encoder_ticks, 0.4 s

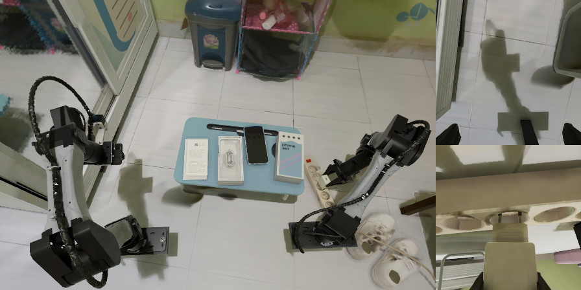R joints -40 146 80 -61 -20 33, 231 -428 93, -21 63 -75, -97 -20 10, 40. L joints 22 67 63 -68 7 21, 229 379 383, 32 0 -95, 0 -100 0, 90. Camera -115 42 1061, 48 -1 -87, -3 -100 0
1593,3711,2960,1350,1816,2426,40,2294,2814,2762,1274,2127,2286,90

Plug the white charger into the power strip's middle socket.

1592,3717,2961,1360,1816,2423,25,2294,2814,2762,1274,2127,2286,89
